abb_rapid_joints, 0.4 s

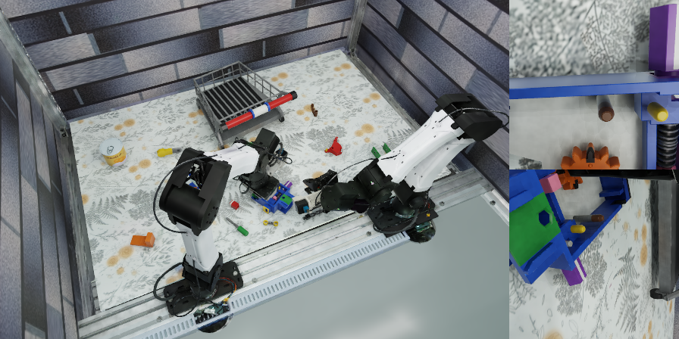R joints 88 73 25 -9 52 -27, 141 -61 75, 79 31 -53, 56 -1 83, 24. L joints -50 92 53 -36 3 13, 195 56 33, 12 -22 -97, -89 -45 -1, 16. Camera -344 303 955, 55 -22 -81, -38 -92 0
T_ROB_R: MoveAbsJ [88.3,73.4,25.3,-9.4,51.7,-27.1], vmax, fine, tool0;
T_ROB_R: g_MoveTo 24.4;
T_ROB_L: MoveAbsJ [-50.4,91.6,52.6,-36.4,3.3,12.6], vmax, fine, tool0;
T_ROB_L: g_MoveTo 16.3;

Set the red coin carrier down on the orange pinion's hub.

T_ROB_R: MoveAbsJ [82.7,66.2,29.3,-29.9,48.5,-2.7], vmax, fine, tool0;
T_ROB_R: g_MoveTo 25.0;
T_ROB_L: g_MoveTo 16.8;
